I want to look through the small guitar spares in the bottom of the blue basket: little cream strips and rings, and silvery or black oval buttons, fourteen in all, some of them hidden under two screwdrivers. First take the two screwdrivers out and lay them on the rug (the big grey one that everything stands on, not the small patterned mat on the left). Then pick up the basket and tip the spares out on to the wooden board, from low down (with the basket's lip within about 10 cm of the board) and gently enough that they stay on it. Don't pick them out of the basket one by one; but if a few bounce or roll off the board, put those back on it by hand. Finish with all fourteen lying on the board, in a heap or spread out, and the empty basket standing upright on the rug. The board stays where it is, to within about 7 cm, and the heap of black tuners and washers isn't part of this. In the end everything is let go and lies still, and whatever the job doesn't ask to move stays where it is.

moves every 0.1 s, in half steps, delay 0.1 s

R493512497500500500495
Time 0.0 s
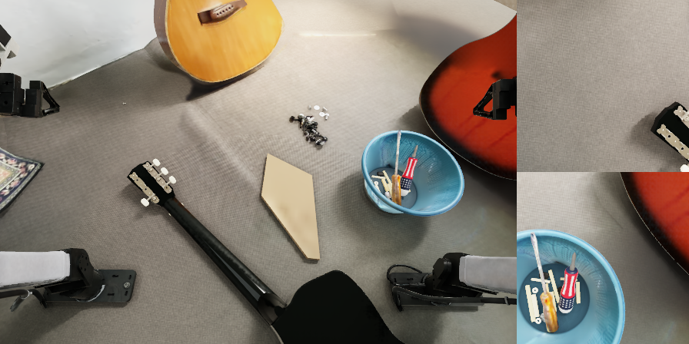C560 R620602343502588548600498499092 L396602344499588548600502499092

R485524496500500500495
R472538490502500502488
R465542485506500501490
R462546479506502501486
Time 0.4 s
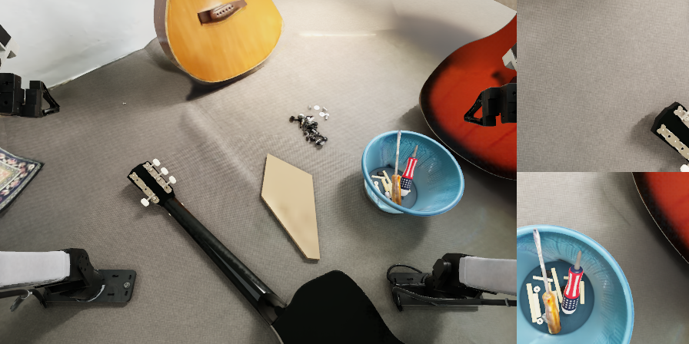C560 R617607344501589546600499501082 L396602344499588548600502499092

R461552480506504501490
R461556482504506501486
R462558479504506501490
R465556481504508501486
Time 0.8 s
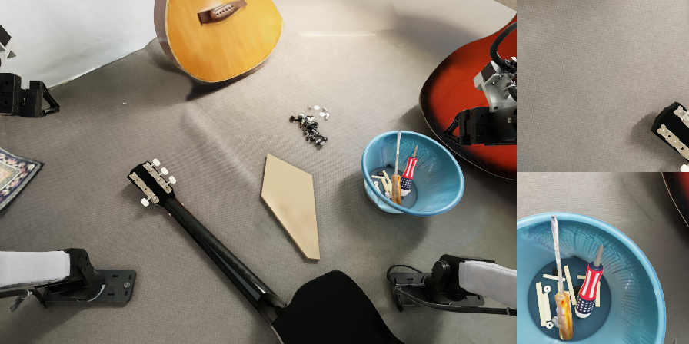C560 R609619341499587549600499504061 L396602344499588548600502499092

R467556481504508501490
R469550484504508501488
R474546486504508501492
R484526490504508501500
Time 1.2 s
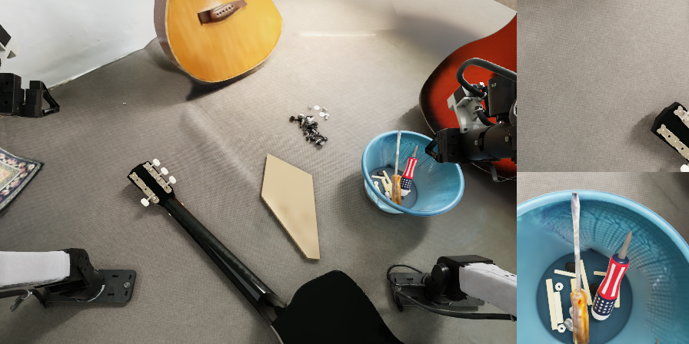C560 R602629339499587549600499504044 L396602344499588548600502499092

R489522492504508501494
R487518496506506501494
R489516494504504499500
R493512493504504499500
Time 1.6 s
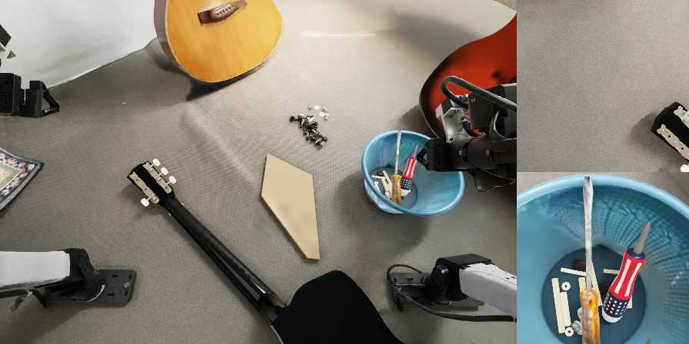C560 R600635337499587550600500503037 L396602344499588548600502499092

R493510497506506499500
R493508497506504501500
R493508497504504501493
R495508497504504501493
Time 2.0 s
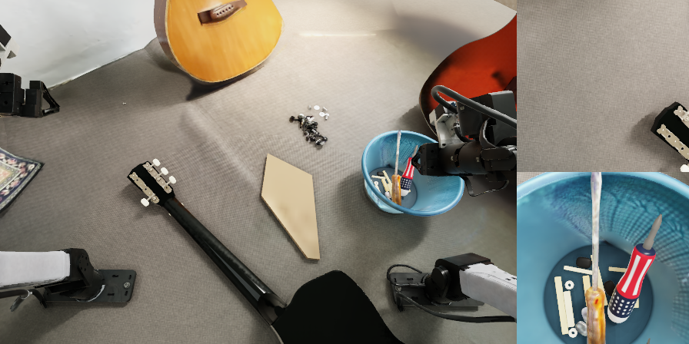C560 R598638337499587550600499503035 L396602344499588548600502499092

R495506497
R495504497
R493504497506504499500
R496500499506504499500
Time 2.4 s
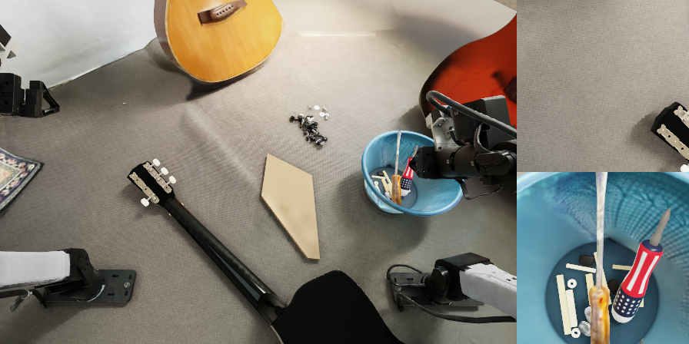C560 R597640336499587550600500503031 L396602344499588548600502499092

hold
R502494502504504501500
R502494502
R502494502
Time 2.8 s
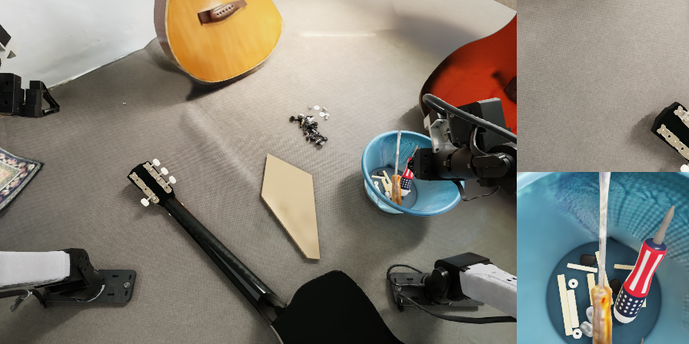C560 R596640336500586550600499502031 L396602344499588548600502499092

R502496500
hold
hold
hold
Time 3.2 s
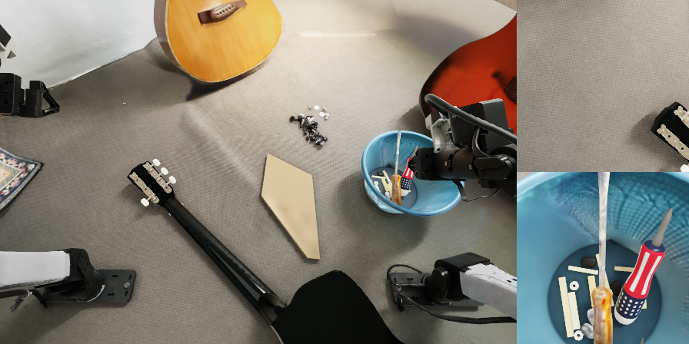C560 R596640336499586552600500501031 L396602344499588548600502499092

hold
R501510508
R500522514
R499544522498502498500
R498560529495502497500
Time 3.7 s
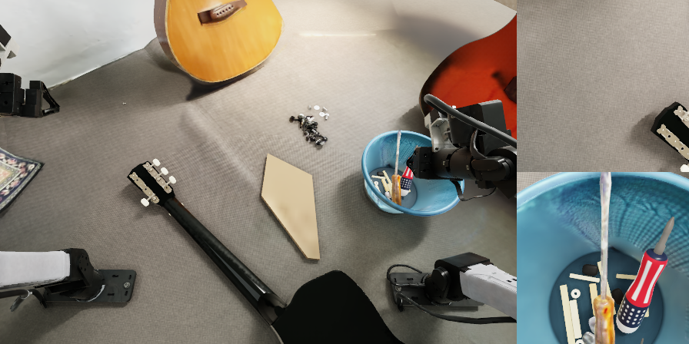C560 R596641338499584554600501501031 L396602344499588548600502499092

R502568528493504497500
R504564526493504497500
R504544516494502499500
R506538511494502499500
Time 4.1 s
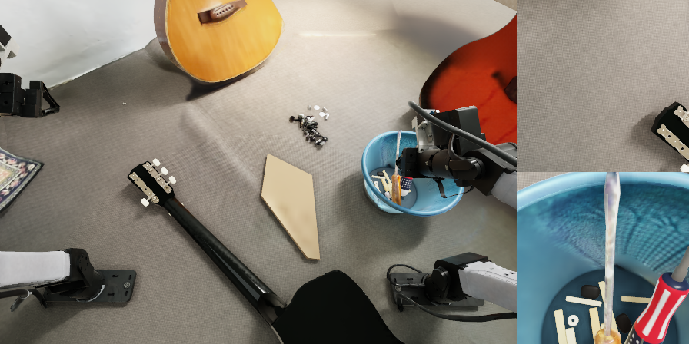C560 R595650343500584554600500500031 L396602344499588548600502499092

R504534514
R503532510494500499500
R505532507494500499500
R503526510
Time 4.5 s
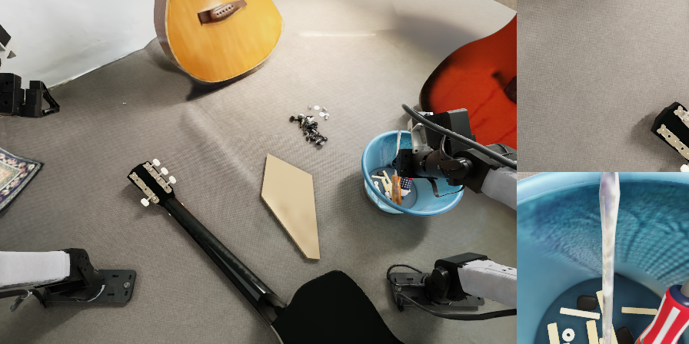C560 R596654346501584554600500499031 L396602344499588548600502499092

R503526508
R503526506494498499500
R503526506494498499500
R501522504494498499500
